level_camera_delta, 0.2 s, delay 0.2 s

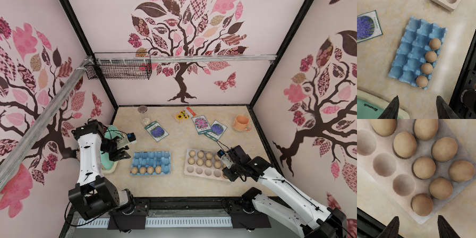R 260 784 285, -15 95 28, 78 -7 63, 49. L -267 669 338, 44 88 17, 37 -1 -93, 50. Camera 888, -1 77 64, 100 1 0

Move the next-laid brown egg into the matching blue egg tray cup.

R510511500497507501499 L500500500500500500499
